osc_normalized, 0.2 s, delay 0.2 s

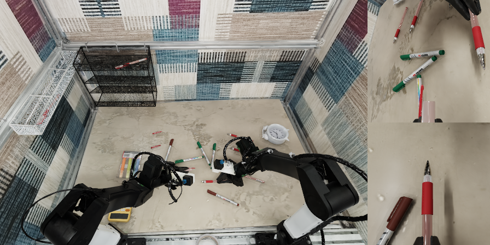R 235 -99 49, -7 70 -71, 99 0 -11, 8. L 265 49 93, 45 -76 -47, -73 -1 -68, 12. Camera -113 56 880, 63 -1 -78, -3 -100 -1

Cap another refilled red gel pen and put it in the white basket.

[-0.016, -0.010, -0.019, -0.011, 0.016, 0.005, 1.00, 0.000, 0.001, 0.002, 0.007, 0.001, 0.002, 1.00]
